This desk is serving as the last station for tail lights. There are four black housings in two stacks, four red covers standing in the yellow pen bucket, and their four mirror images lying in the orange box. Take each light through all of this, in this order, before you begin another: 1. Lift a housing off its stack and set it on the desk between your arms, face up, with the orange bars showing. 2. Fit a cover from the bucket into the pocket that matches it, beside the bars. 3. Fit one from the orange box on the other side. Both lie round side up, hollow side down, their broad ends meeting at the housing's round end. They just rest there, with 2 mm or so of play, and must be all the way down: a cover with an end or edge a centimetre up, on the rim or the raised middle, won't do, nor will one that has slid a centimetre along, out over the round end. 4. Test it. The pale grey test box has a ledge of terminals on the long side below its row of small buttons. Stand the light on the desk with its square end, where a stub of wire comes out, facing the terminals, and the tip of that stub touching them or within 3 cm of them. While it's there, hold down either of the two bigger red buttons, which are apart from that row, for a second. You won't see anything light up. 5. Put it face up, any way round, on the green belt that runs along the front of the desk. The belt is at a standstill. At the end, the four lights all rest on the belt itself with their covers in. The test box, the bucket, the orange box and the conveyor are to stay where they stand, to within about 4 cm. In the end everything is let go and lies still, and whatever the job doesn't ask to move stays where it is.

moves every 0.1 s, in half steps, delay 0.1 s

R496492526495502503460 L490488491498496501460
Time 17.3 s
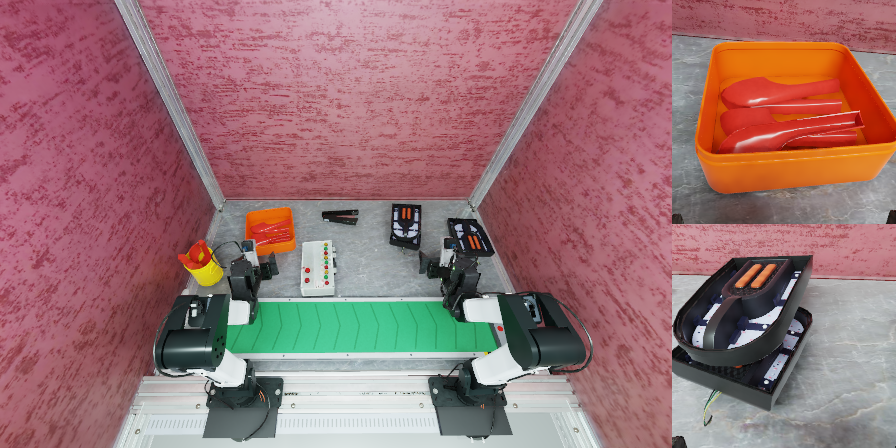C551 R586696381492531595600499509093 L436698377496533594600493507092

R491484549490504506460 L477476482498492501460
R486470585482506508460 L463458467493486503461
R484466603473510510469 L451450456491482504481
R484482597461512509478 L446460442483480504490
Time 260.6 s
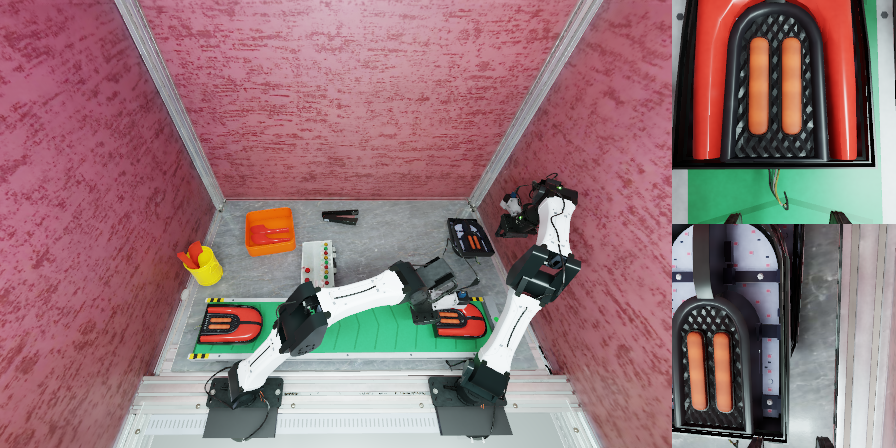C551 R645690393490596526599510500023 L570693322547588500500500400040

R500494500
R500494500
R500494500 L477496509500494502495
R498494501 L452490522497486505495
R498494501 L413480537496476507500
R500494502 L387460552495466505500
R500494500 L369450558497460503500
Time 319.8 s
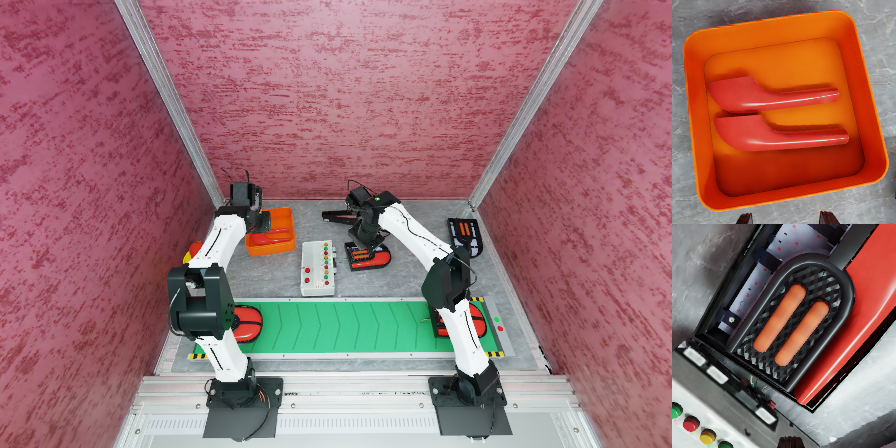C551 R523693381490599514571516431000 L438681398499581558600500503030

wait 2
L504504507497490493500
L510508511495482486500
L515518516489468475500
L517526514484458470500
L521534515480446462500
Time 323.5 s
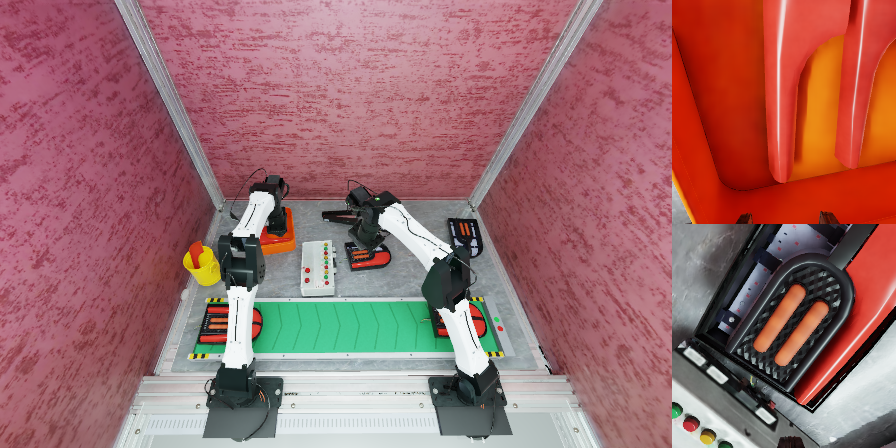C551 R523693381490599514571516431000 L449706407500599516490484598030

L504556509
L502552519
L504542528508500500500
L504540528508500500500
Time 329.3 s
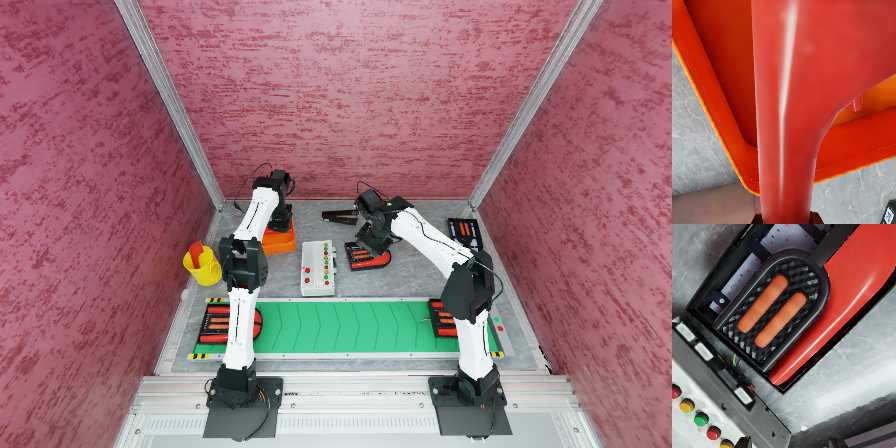C551 R529685374484596524581527448034 L457696401500599516518485597018

R539420484572440507500 L571492424490590506490
R537430482576438501500 L567496425490592506490
R538444480581440496500 L562500426493592504490
R538450476583442495500 L561502424493594504490
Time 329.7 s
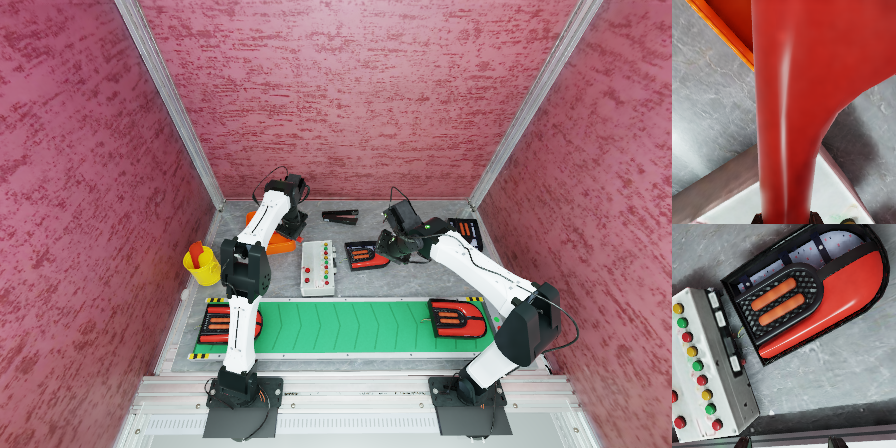C551 R538677366474587542590538477034 L467693391501599512555489583018

R539460472586448491500 L559504423491594504490
R539466472589450488500 L558504427493594503490
R538478470590454484500 L554508426491594502490
R538486470593458481500 L551512424491594502490
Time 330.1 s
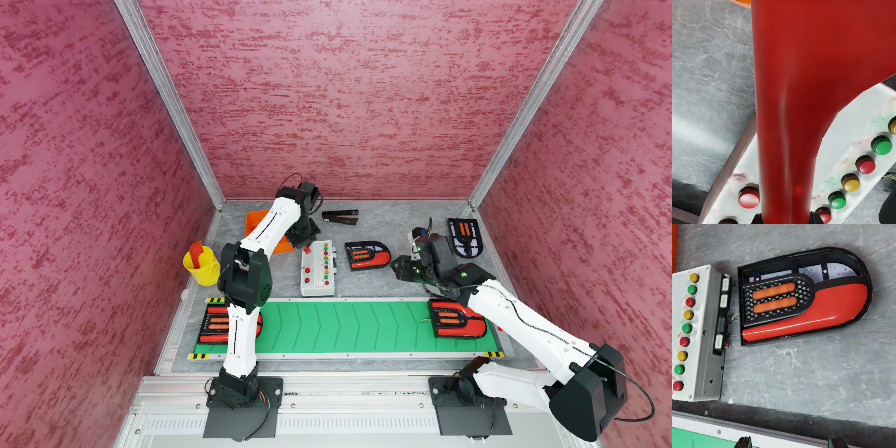C551 R548678354465570562593534514034 L477692380503600508587494549018

R531494474589464480500 L548514425491594502490
R526494477587468479500 L546516425492594500490
R517488490576476481500 L546516427492594500490
R514484495568482483500 L544518428492594498490
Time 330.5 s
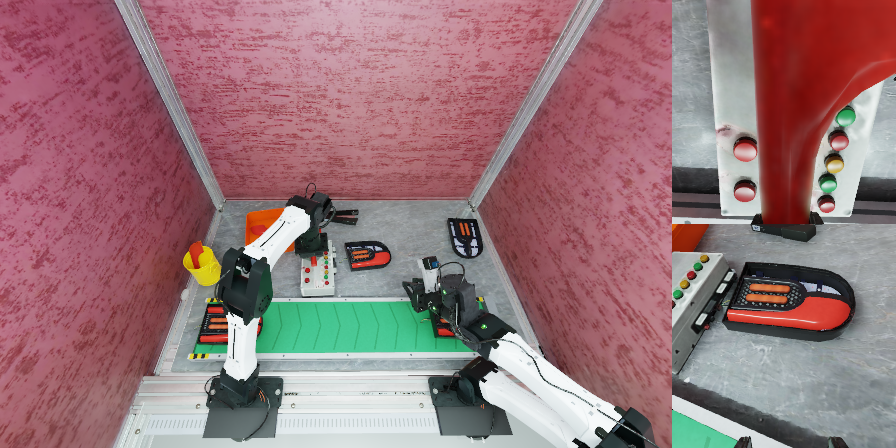C551 R556686344459548578590511541034 L485693367502600503600498499018

R503468507549488491500 L543518430492594498490
R497462514535492498500 L541520430490594498490
R492458517524494502500 L540520433490594498490
R491464512518496502500 L538522433488594497490
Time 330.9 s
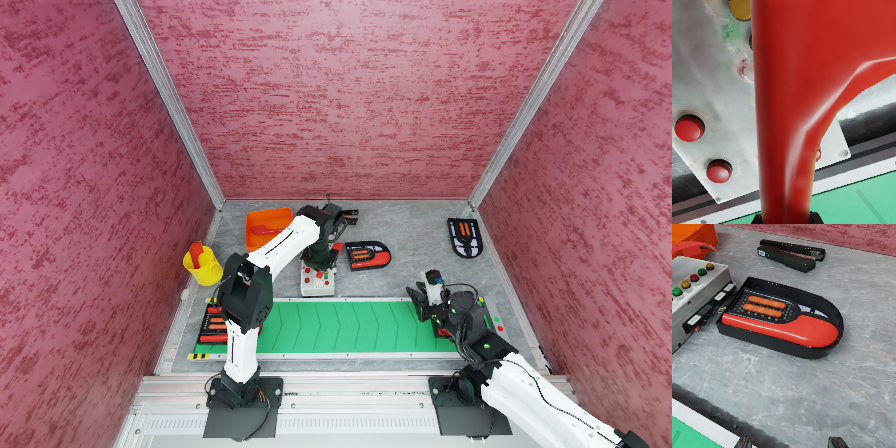C551 R558686343457537583589500546034 L491694358502600500591498459018

R490472508514496503500 L538524433489594495490
R490476508512496503500 L536524432489594495490
R492480506509498504500 L538524433489594495490
R493486504505498503500 L538524435487594493490
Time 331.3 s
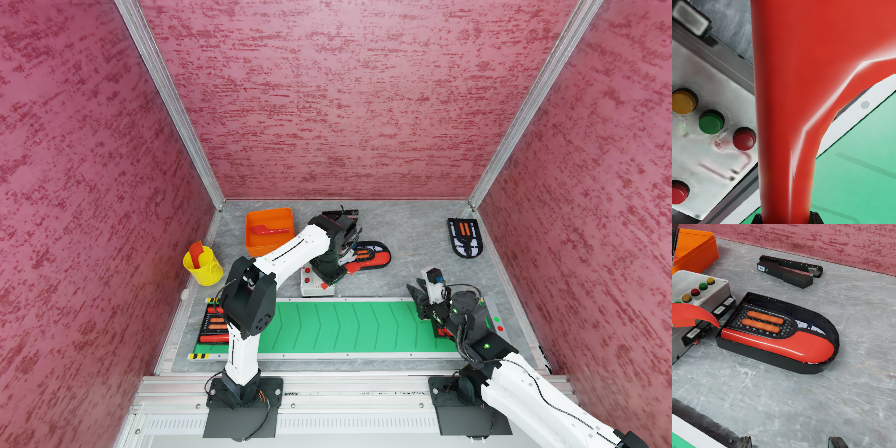C551 R558683344457532584589498546034 L497696349500600496563496422018

R496494501 L537524437487594493490
L535526436485592492490
L537526439485590492490
L536528441485586494490
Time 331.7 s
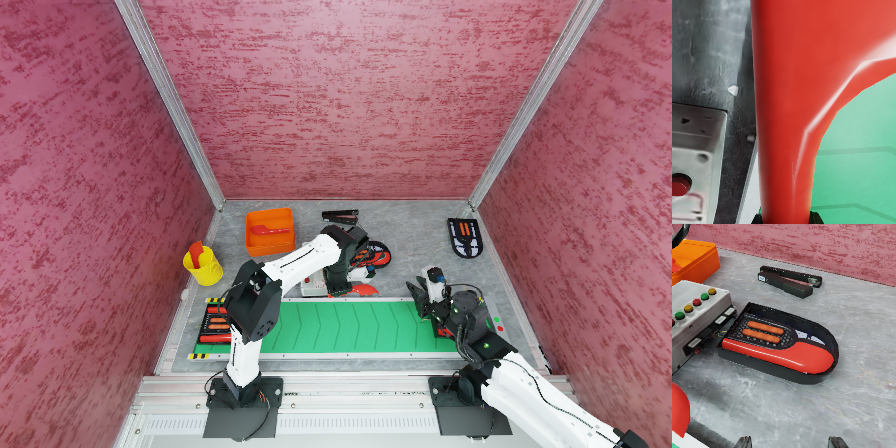C551 R557681345457530585589498546034 L503698341499600493520493402018

L531540448485576494490
L524554452482566496490
L513570464484544500490
L506578473484526500490
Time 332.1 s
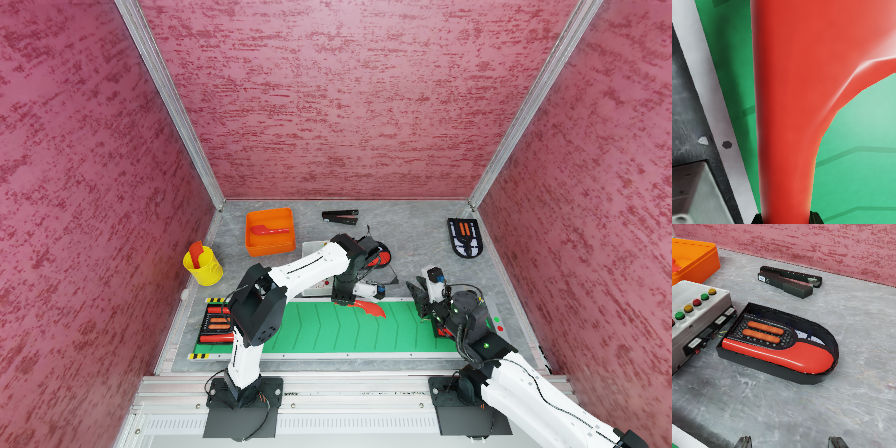C551 R557681345456530585589498546034 L508700334498600492480492402018

L505576479485512503490
L504570482485506501490
L506554483487502501490
L502542482487502501490
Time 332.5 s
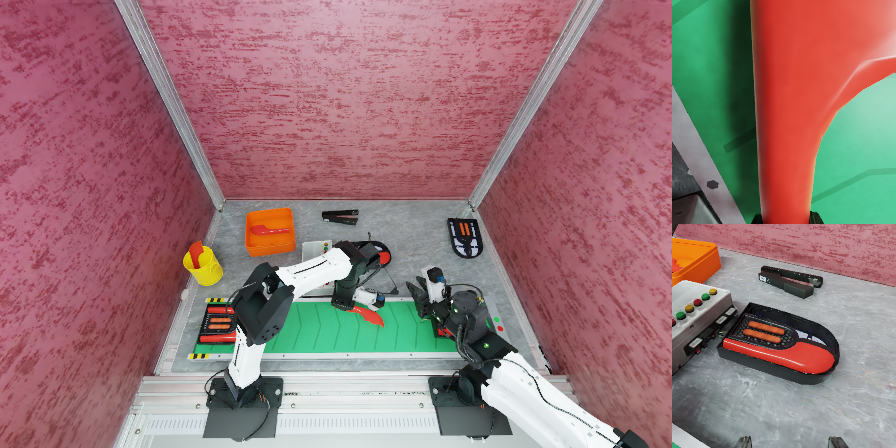C551 R557681345456530585589498546034 L509706334498600491475491404018

L501536480487500503514
L499534477485500503512
L495534476485500505510
L495534476485500505500
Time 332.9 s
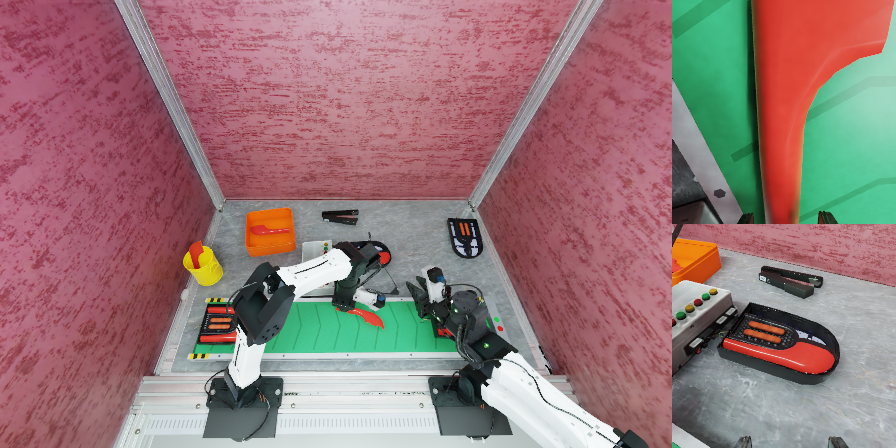C551 R557681345456530585589498546034 L510707334499600491475491404029

L495530478486500505500
L497518485491500502500
L501484494
L501458502
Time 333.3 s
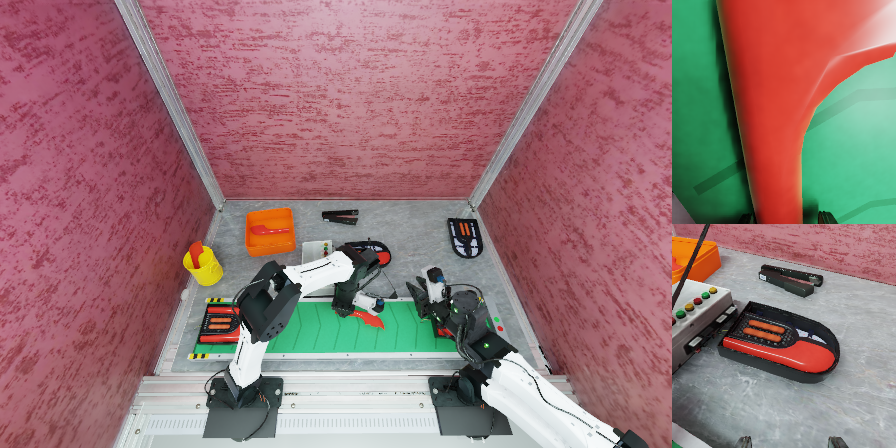C551 R557682345456530585589498546034 L509711332496599486475485404029

L501438506
L502426511
L495436505494496490505
L488448499488494483505
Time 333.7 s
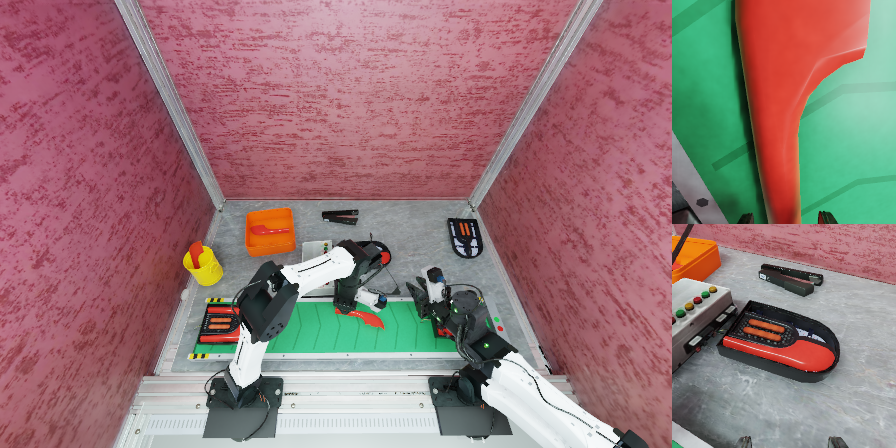C551 R557682345456531585589498546034 L510706333498599485474485405030

L484458496481492469500
L484454500479488456500
L489456502479488442500
L501460506479488429500
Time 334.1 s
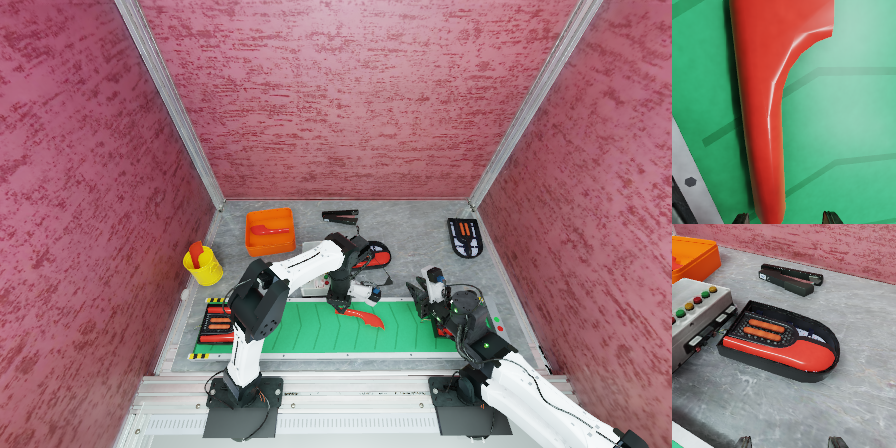C551 R557682345456531585589498546034 L507703332511596474477477405033

L508468510486490421500
L513474515491490416500
L515476516499492418500
L516474520506494421500
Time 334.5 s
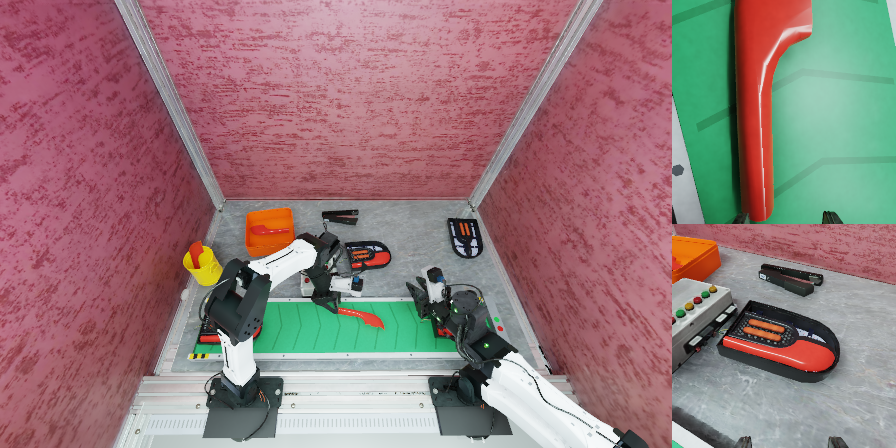C551 R557682345456531585589498546034 L503703332543584465479472406033

L514472520512494431500
L512472519515494438500
L514468518515498454500
L514466518516500469500
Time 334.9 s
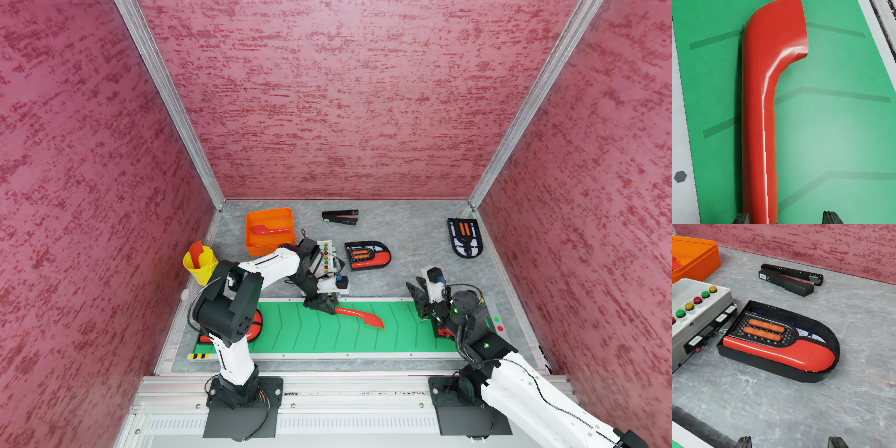C551 R557682345456531585589498546034 L502705332566568467476477406033

L514464518515500479500
L509470512511500486500
L504472509509500490500
L502474509506498491500
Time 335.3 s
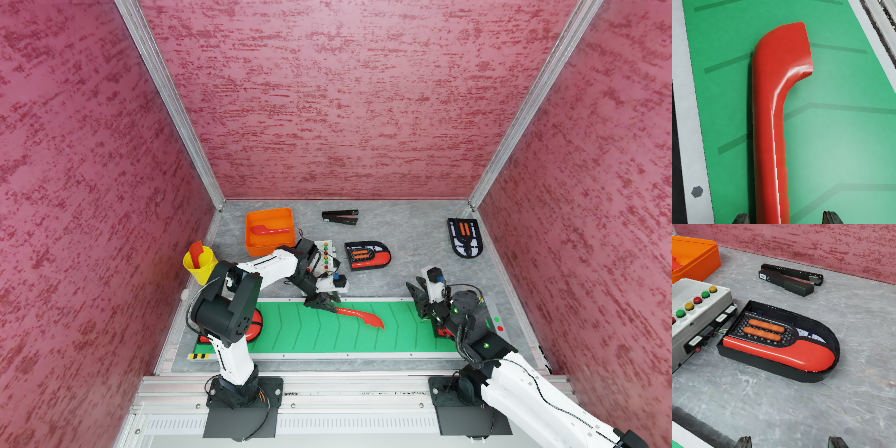C551 R557682345456531585589498546034 L504703333571563469474482405033

L500478508506498493500
L501486506503498495500
L499494504
L500500502
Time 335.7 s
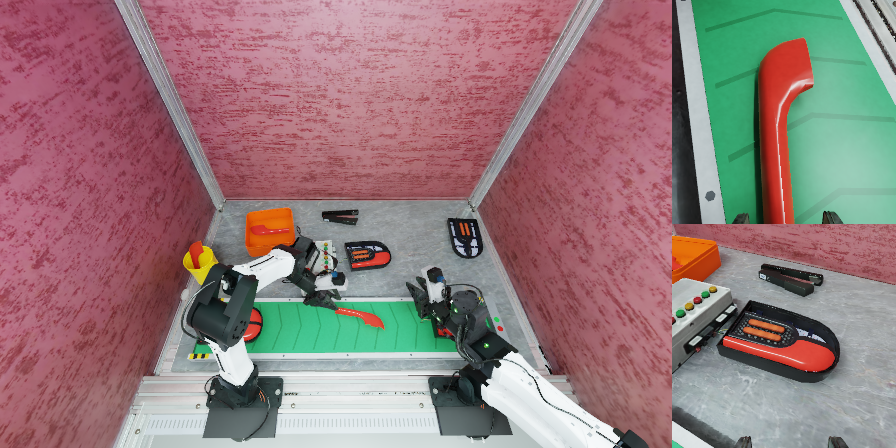C551 R557682345456531585589498546034 L504701334573561471474486404033

hold
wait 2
L504508499500496502500
L511514498500492502500
L517522496500488502500
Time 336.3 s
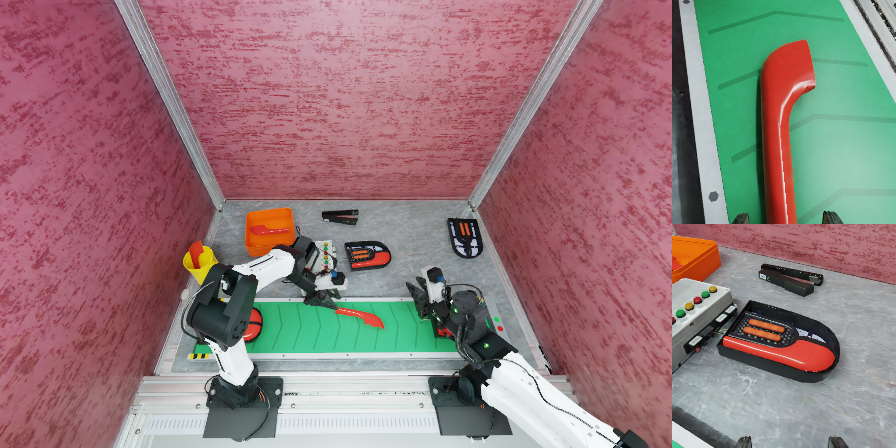C551 R557682345456531585589498546034 L504701335574561472475486404033

L523524497500486502500
L534526496501490502500
L542528497502492500500
L541530499501494502500
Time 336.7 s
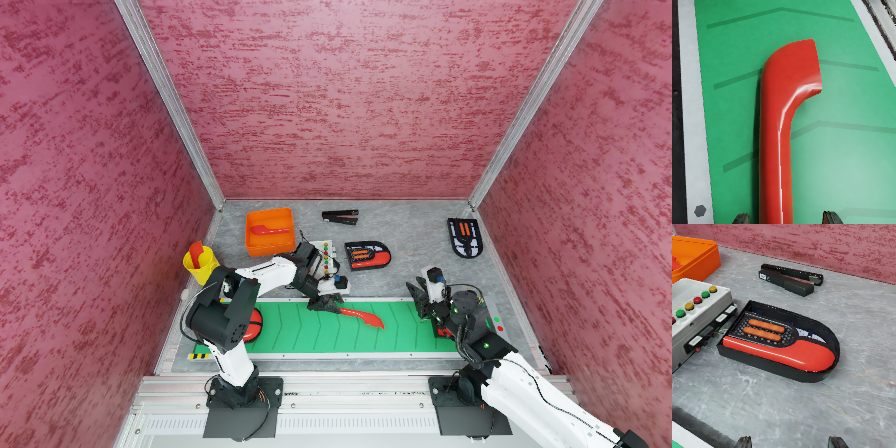C551 R557682345456531585589498546034 L508705332576560474479485403033

L537534500501494502500
L531536501501494504500
L525540500499494506500
L516536502498494508494
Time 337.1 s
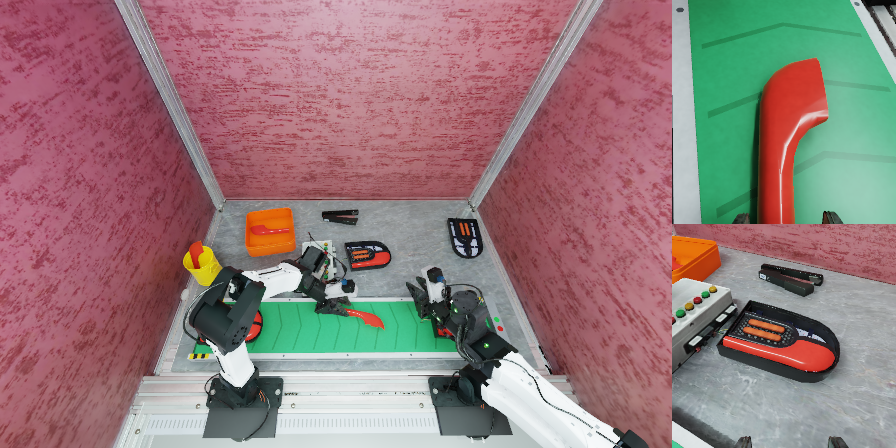C551 R557682345456531585589498546034 L512706331577559475479487403033

L509528504498494508494
L503524505498496508500
L500524502498496510500
L500524500498496510500
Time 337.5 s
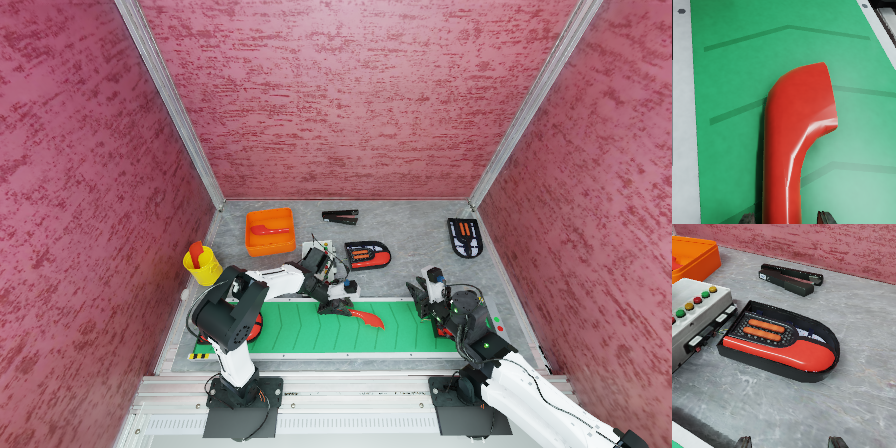C551 R557682345456531585589498546034 L514707332577559476479487403028

L500524500498496510500
L500520500498498508500
L498516500
L498508500500500502480
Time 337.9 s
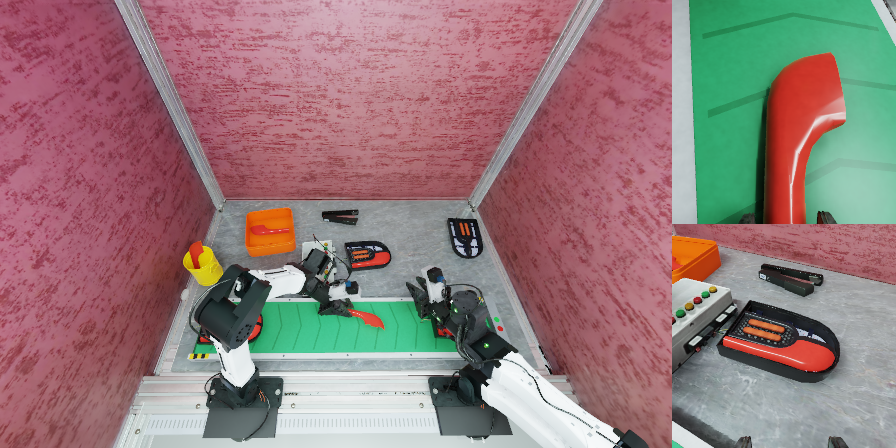C551 R557682345456531585589498546034 L514710332575561476481485403028

L500502500500500500480
L500500498500500500490
L500500498500500500491
L500500498500500500491
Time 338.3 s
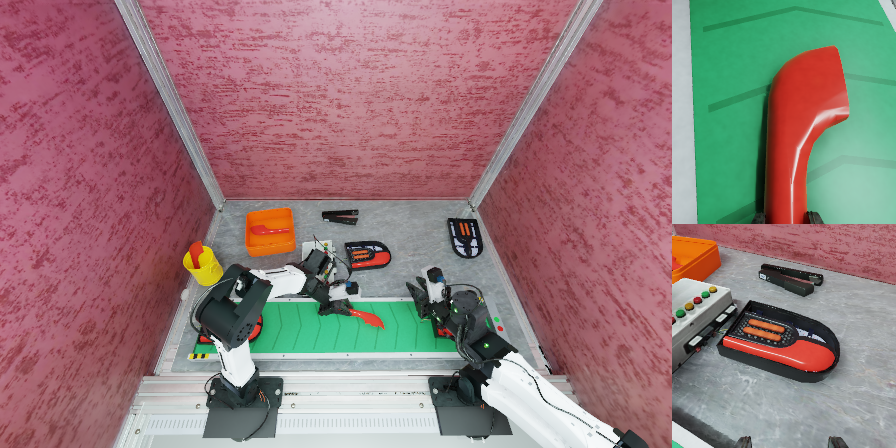C551 R557682345456531585589498546034 L514710332575562476481485403018

L499486498
L498470500
L499450498
L500428500
L503414505
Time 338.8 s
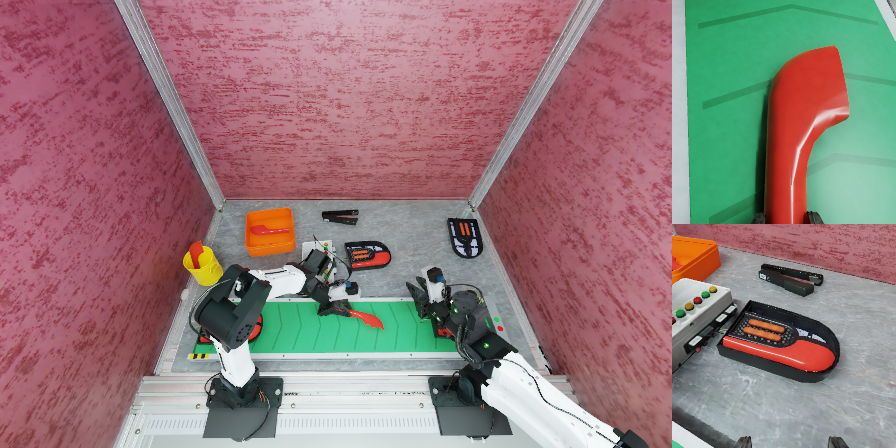C551 R557682345456531585589498546034 L513709331574562475482483403018

L504410507505500495490
L503434505
L502456500
L500470500
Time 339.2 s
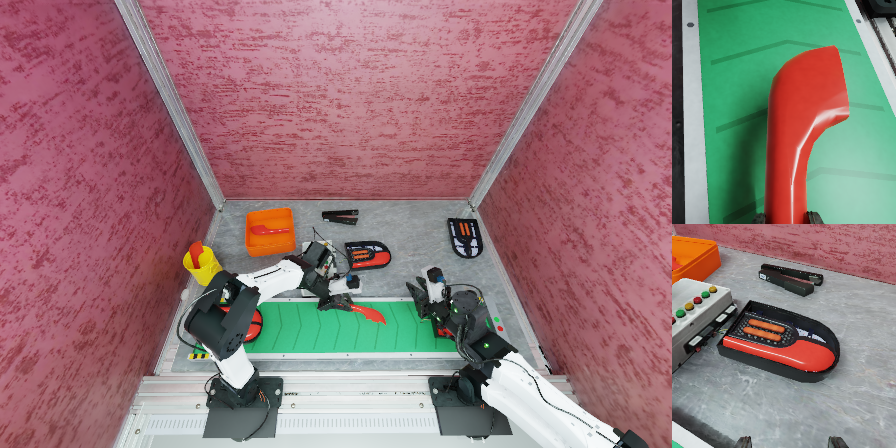C551 R557682345456531585589498546034 L514701332575562476482485403018

L503472503
L505472505505500497490
L504470507505500495490
L504472507505500495490
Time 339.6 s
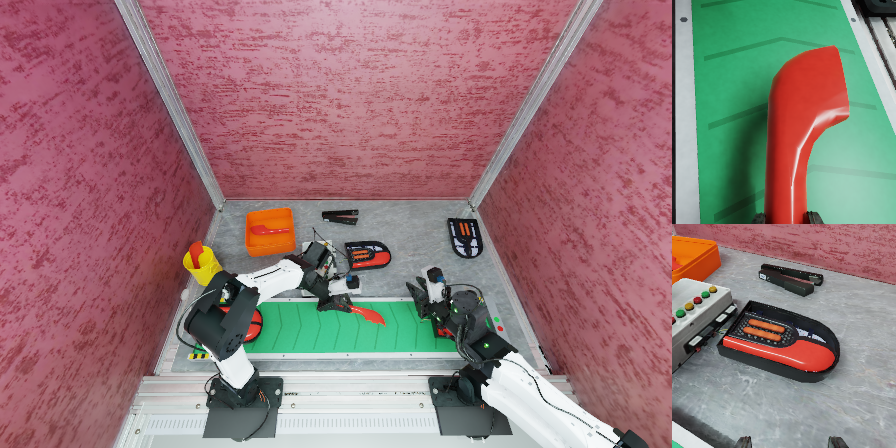C551 R557682345456531585589498546034 L513700331574563475482483403018

L505478505505500495490
L501490502
hold
hold
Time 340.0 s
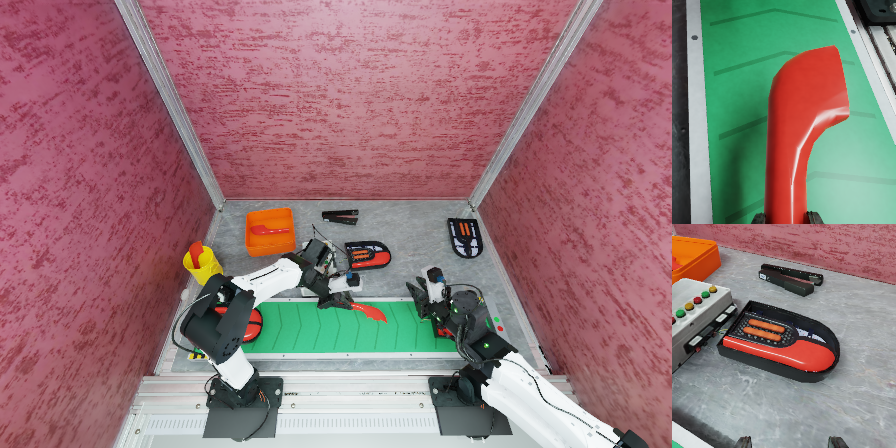C551 R557682345456531585589498546034 L514697332575562477482486403018

hold
L506498526501498502490
L513496550503494505490
L522494589506488508490
L523508612505484514490
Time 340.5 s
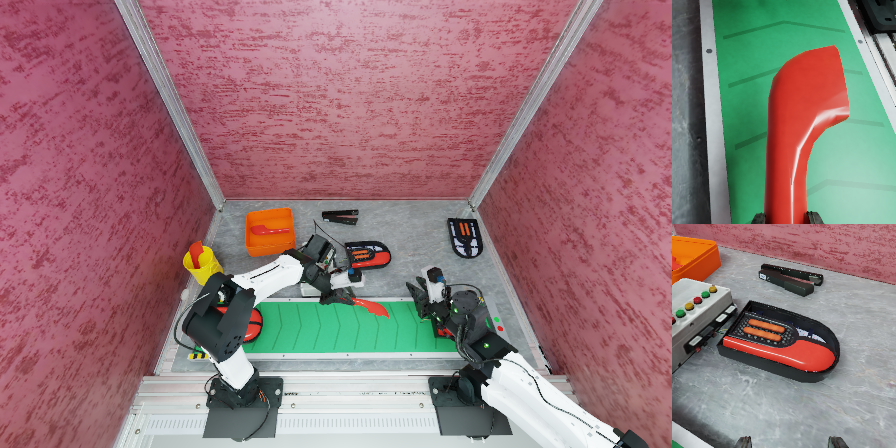C551 R557682345456531585589498546034 L516694336576562479482489402018

L517518631504480519490
L513524639505476522490
L507528637505474524490
L503532636505474524490
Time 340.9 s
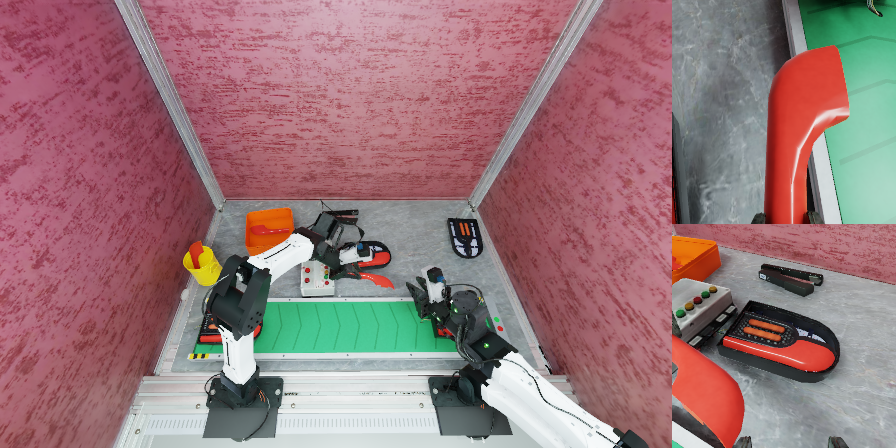C551 R557682345456531585589498546034 L522691360574566491493495400018

L496540639504472526490
L490546641504470526490
L483552636504470526490
L478556630502470525490
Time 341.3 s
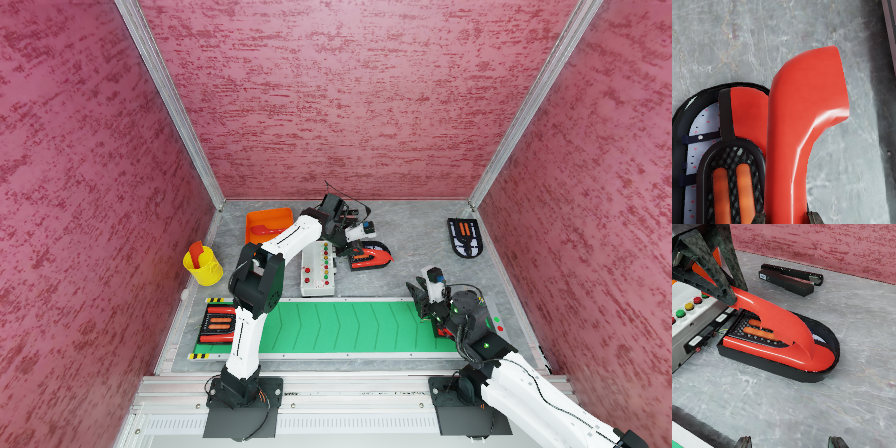C551 R557682345456531585589498546034 L524692380570571503504501400018

L481566600501474521490
L485576574498480518490
L491580537494486515490
L503576523495492511490
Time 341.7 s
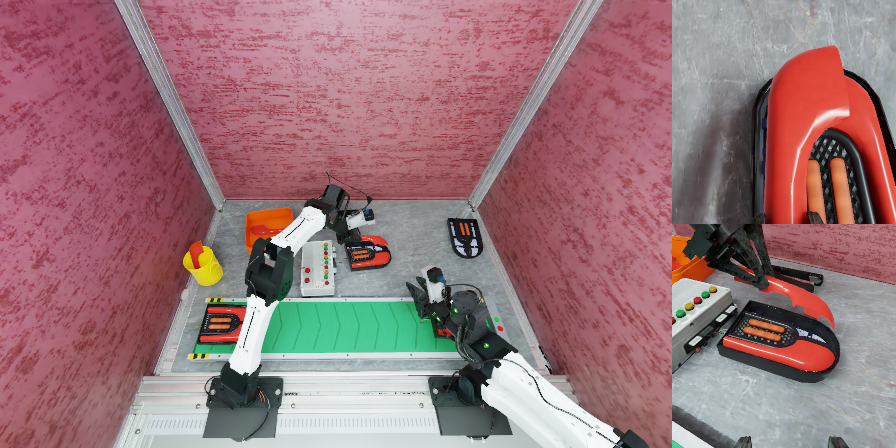C551 R557682345456531585589498546034 L524697395564576513514504401018

L501558513498494508490
L501542515501496506490
L499536514501496504490
L498536510
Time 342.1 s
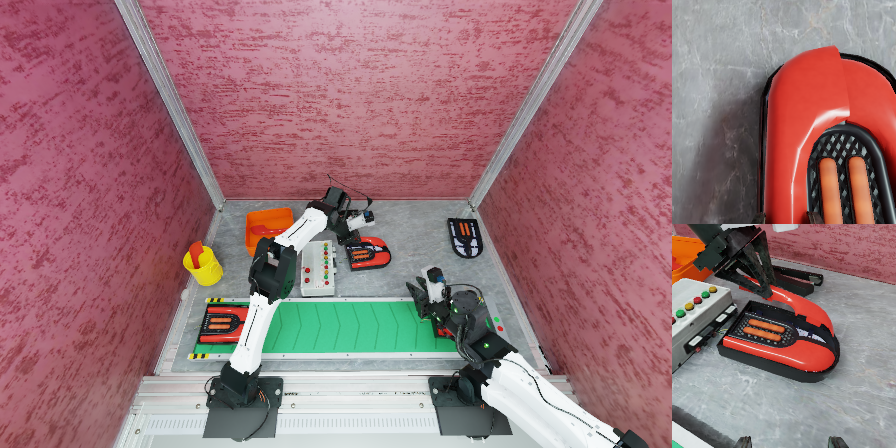C551 R557682345456531585589498546034 L523701396562577513516504401018

L498536510
L498536508
L499536506
L498530501
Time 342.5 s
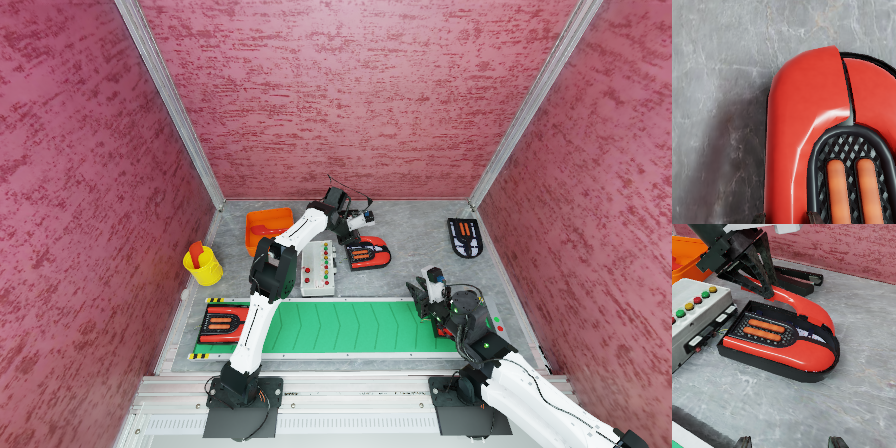C551 R557682345456531585589498546034 L523703398561578514517505402018

L498518500
L499506498
hold
hold
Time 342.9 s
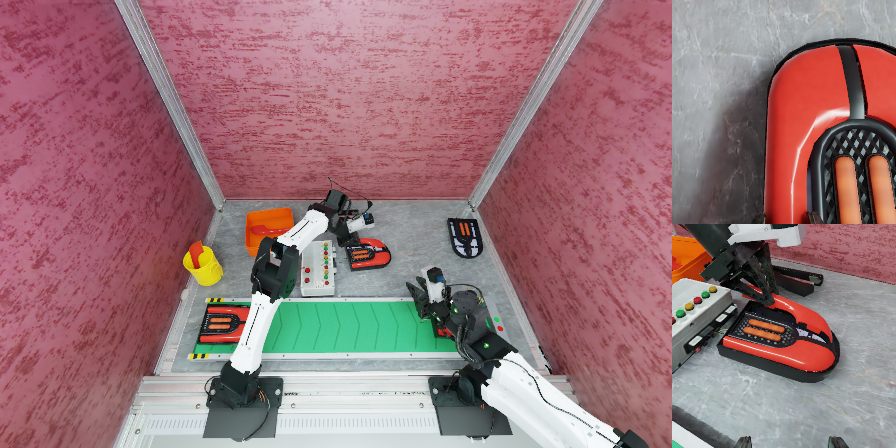C551 R557682345456531585589498546034 L523705398560578514518504402018

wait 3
L506500499
L511502498
L513504499
L515506499
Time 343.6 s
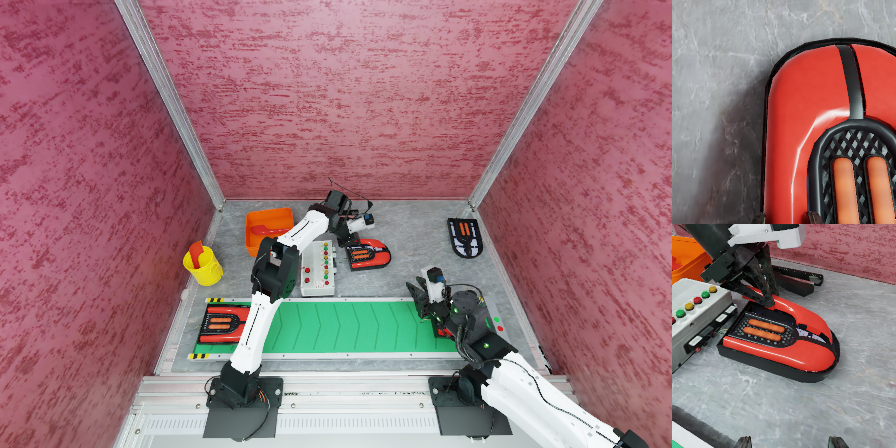C551 R557682345456531585589498546034 L524706397560579514518504402018

L510506502
L505506503
L503504505
L501502506
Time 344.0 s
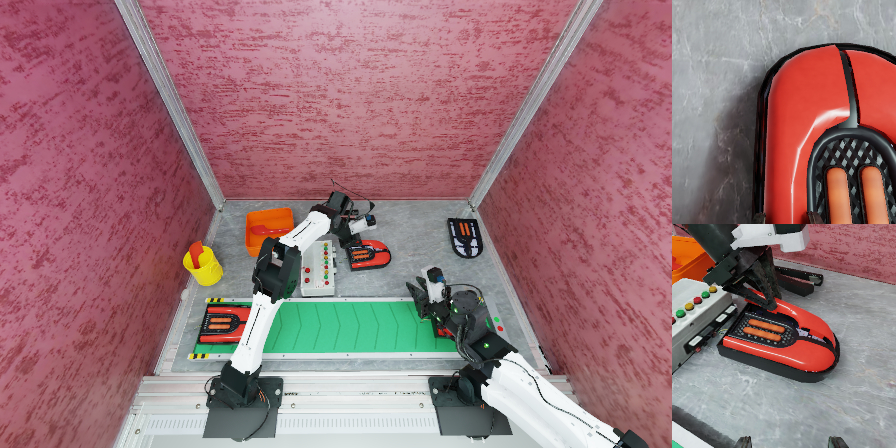C551 R557682345456531585589498546034 L525706397560579513517503402018

L501502504
L501502504
L501502504
L501502504
hold
L501496502
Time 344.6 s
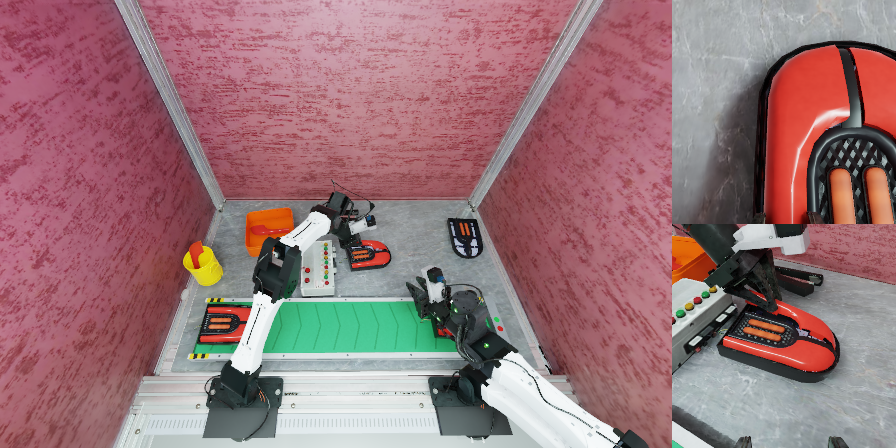C551 R557682345456531585589498546034 L525707397560579513518503402018

L501492502
L501490502
L501490502
L501492502
L500494500
